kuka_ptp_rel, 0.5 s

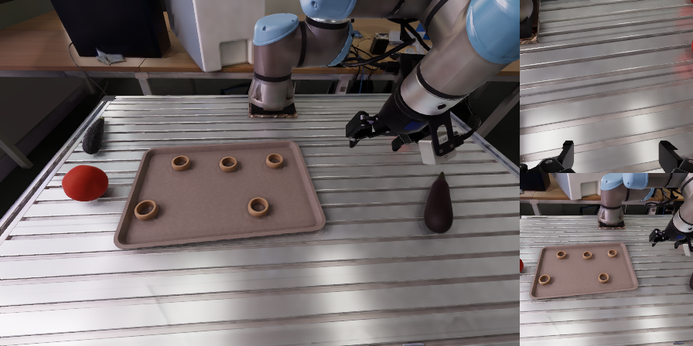R joints 96 -84 122 -104 -84 15, 314 196 56, -42 7 -90, 17 99 0, 88. Camera 690 -90 369, -69 6 -72, 6 100 3

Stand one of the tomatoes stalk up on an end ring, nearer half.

PTP_REL {A1 16.94, A2 9.36, A3 -11.46, A4 10.25, A5 6.33, A6 5.01}
